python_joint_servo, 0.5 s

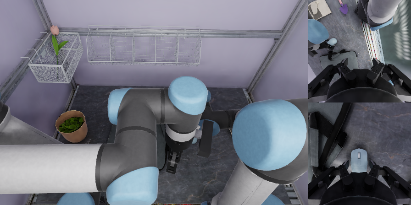R joints -211 -79 132 -143 -90 -18, 402 -128 27, 0 0 -100, 41 -91 0, 68. L joints -204 -117 115 -89 -90 17, 140 1 320, 0 -2 -100, -96 28 -1, 85. Camera -101 80 862, 64 -2 -77, 0 -100 3
right.servo_j([-3.675, -1.377, 2.299, -2.492, -1.569, -0.317])
right.gripper.move(0.068)
left.servo_j([-3.553, -2.036, 2.006, -1.559, -1.567, 0.302])
left.gripper.move(0.085)

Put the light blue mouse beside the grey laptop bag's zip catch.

right.servo_j([-3.675, -1.484, 2.251, -2.334, -1.569, -0.317])
